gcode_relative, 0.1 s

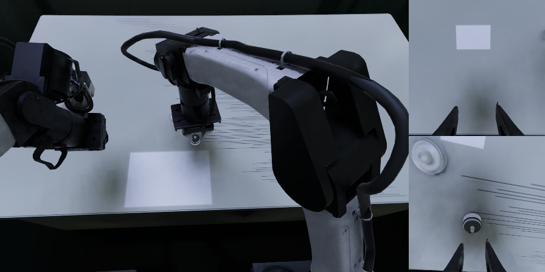R 340 -7 49, -6 -4 -100, 17 -99 3, 24. L 305 214 111, 33 0 -94, -1 -100 0, 43. Camera 64 0 561, 47 -4 -88, -5 -100 3

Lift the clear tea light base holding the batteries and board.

T1 G91 G1 X-5.4 Y-10.7 Z11.6 A7.2 B-2.4 C1.4 S28.7
T2 G91 G1 X3.2 Y-14.6 Z-1.7 A-1.4 B1.5 C3.0 S42.3
